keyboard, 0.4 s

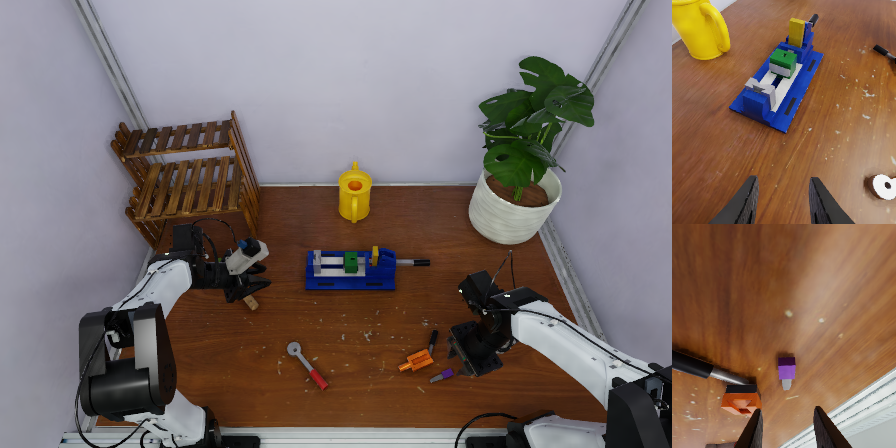R 250 824 272, -24 97 -8, 35 1 -94, 36. L -177 753 450, 77 56 32, 39 -1 -92, 37. Camera 882, -1 78 63, 100 1 0

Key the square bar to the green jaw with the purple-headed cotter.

R> a1 f15 s1 L> x1
